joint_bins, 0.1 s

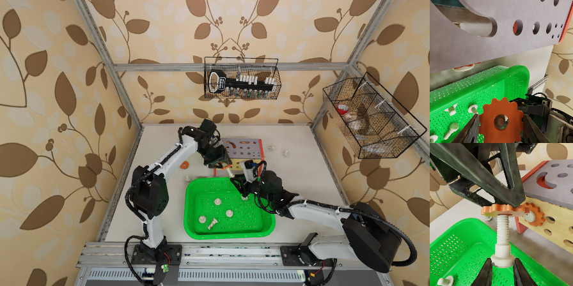R joints 42 77 30 28 -11 16, 274 -17 151, 55 76 -33, 69 -64 -33, 24. L joints -28 108 99 -63 37 -33, 326 21 187, -6 -64 -77, 1 -77 64, 50. Camera -112 57 875, 63 2 -77, 1 -100 -1

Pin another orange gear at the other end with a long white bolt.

128 128 128 128 128 128 1 127 128 128 129 128 128 22
